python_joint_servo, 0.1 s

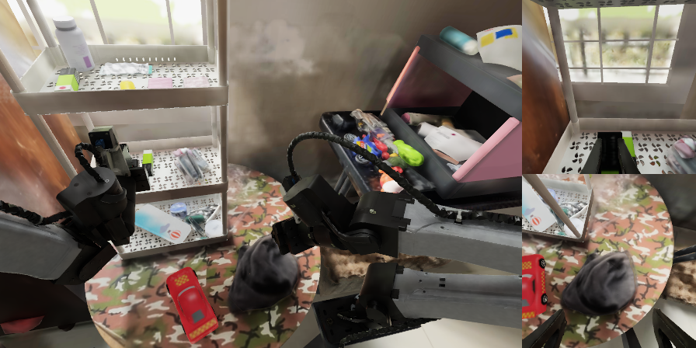R joints 47 50 25 -34 18 28, 185 -186 251, 54 14 -83, 24 -97 -1, 80. L joints -42 92 23 70 -47 2, 352 159 364, 100 9 2, 9 -100 -2, 15. Camera -89 -7 745, 66 -22 -72, -21 -97 10
right.servo_j([0.824, 0.881, 0.431, -0.597, 0.309, 0.496])
right.gripper.move(0.080)
left.servo_j([-0.732, 1.607, 0.406, 1.227, -0.823, 0.034])
left.gripper.move(0.015)

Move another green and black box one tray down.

left.servo_j([-0.538, 1.687, 0.533, 0.999, -0.582, -0.090])
left.gripper.move(0.011)
